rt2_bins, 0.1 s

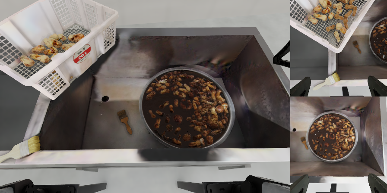R 275 -344 305, 45 1 -89, 1 -100 0, 92. L 272 347 308, 48 -1 -88, 0 -100 1, 92. Camera 56 -4 552, 47 -2 -88, -2 -100 1

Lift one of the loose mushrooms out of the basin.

0 129 134 121 128 129 126 110 128 128 128 128 128 128 0
